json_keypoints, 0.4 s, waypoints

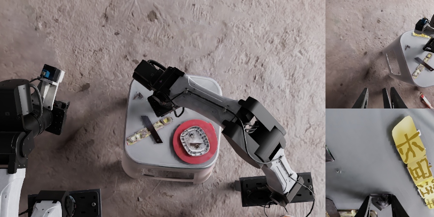R 274 -10 13, -1 1 -100, 41 -91 -1, 32. L 258 256 232, 50 -23 -84, -42 -91 0, 34. Camera 60 21 1065, 19 -2 -98, -8 -100 0
{"right": {"points": [275.4, -11.6, 133.1, 263.6, 13.5, 13.5, 285.0, -34.3, 12.8]}, "left": {"points": [197.7, 282.9, 332.5, 246.5, 231.2, 232.1, 269.1, 280.3, 232.3]}}

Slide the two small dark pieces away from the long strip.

{"right": {"points": [277.2, -15.0, 146.5, 267.0, 5.7, 26.3, 286.5, -38.2, 26.7]}, "left": {"points": [197.7, 283.1, 332.4, 246.1, 230.4, 232.2, 269.5, 281.1, 232.3]}}
